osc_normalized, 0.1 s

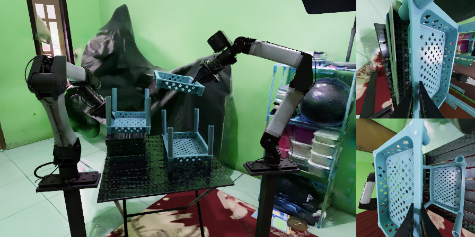R 172 -105 334, 33 69 -64, 0 -68 -73, 12. L 267 267 160, 19 -57 -80, 5 -81 58, 12. Camera -832 102 504, 94 -13 -31, -13 -99 0

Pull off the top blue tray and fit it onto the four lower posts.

[-0.024, -0.046, -0.093, -0.010, 0.001, 0.003, 0.99, 0.002, 0.001, 0.002, 0.000, 0.000, 0.000, 1.00]
